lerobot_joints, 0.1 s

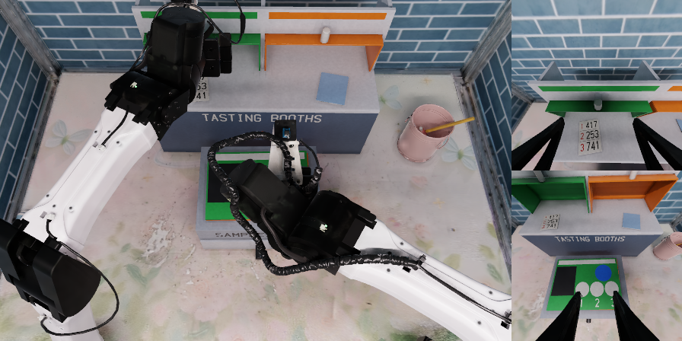R joints 57 91 88 -51 40 43, 303 -37 270, 78 3 -62, 2 -100 -2, 44. L joints -26 112 114 -29 -23 -11, 535 112 340, 92 -2 -40, -2 -100 0, 93. Camera 2 -4 867, 45 1 -89, 1 -100 -1
{"right_j1.pos": 56.9, "right_j2.pos": 90.8, "right_j3.pos": 88.1, "right_j4.pos": -51.4, "right_j5.pos": 40.3, "right_j6.pos": 42.6, "right_grip.pos": 47, "left_j1.pos": -26.3, "left_j2.pos": 111.6, "left_j3.pos": 114.4, "left_j4.pos": -28.8, "left_j5.pos": -23.1, "left_j6.pos": -10.8, "left_grip.pos": 99}

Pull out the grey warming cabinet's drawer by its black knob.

{"right_j1.pos": 60.9, "right_j2.pos": 89.3, "right_j3.pos": 80.3, "right_j4.pos": -48.2, "right_j5.pos": 43.4, "right_j6.pos": 49.5, "right_grip.pos": 48, "left_j1.pos": -26.3, "left_j2.pos": 111.6, "left_j3.pos": 114.4, "left_j4.pos": -28.8, "left_j5.pos": -23.1, "left_j6.pos": -10.7, "left_grip.pos": 100}
